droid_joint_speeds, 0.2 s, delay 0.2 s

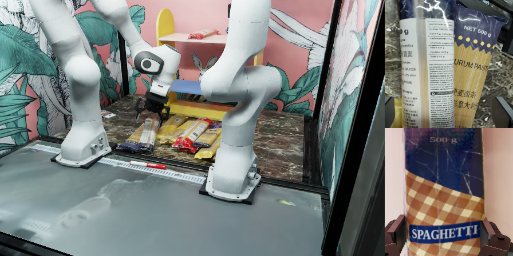R joints 31 -6 -19 -103 1 108 -31, 561 -183 467, 17 10 -98, -3 -99 -11, 60. L joints -38 -17 -22 -168 -4 132 59, 137 105 101, -12 32 -94, -32 88 34, 85. Camera -897 -459 598, 86 30 -41, 33 -94 0

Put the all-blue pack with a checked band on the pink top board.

[-0.03, 0.17, -0.03, 0.13, 0.08, 0.03, -0.07, 0.76, -0.01, 0.00, 0.01, 0.00, 0.00, 0.00, 0.00, 0.00]
